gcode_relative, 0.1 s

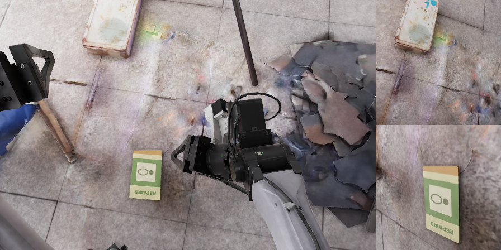R 234 46 128, 12 64 -76, 5 -77 -64, 59. L 260 283 392, 76 -7 -64, 16 -94 30, 84. Camera 51 19 809, 35 5 -94, 15 -99 0

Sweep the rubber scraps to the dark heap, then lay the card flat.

T1 G91 G1 X-0.1 Y0.4 Z0.0 A0.0 B0.0 C0.0 S60.3
T2 G91 G1 X0.0 Y0.0 Z0.0 A0.0 B0.0 C0.0 S84.0
